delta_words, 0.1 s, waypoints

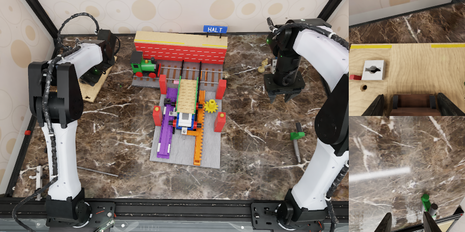R 327 600 348, 19 96 -22, 98 -21 -4, 41. L -375 678 521, -69 70 19, 28 1 96, 69. Camera 702, -2 90 44, 100 3 0

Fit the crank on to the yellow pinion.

R right 38 down 11 near 39 tipnear 11 ccw 1 tipleft 8 close 1 L right 0 tipaway 0 open 1
